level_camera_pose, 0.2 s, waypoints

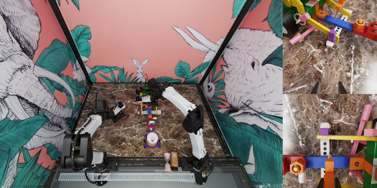R 70 729 489, -29 95 9, -4 -10 99, 12. L -118 755 425, 74 55 39, 48 -2 -88, 23. Camera 880, 1 77 63, 100 -2 0
R517682372471595509496490599012 L470689356574555539548498412023

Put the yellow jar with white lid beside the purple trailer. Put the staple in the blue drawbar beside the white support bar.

R520688371475597501495498600000 L470689356572556540549500413023
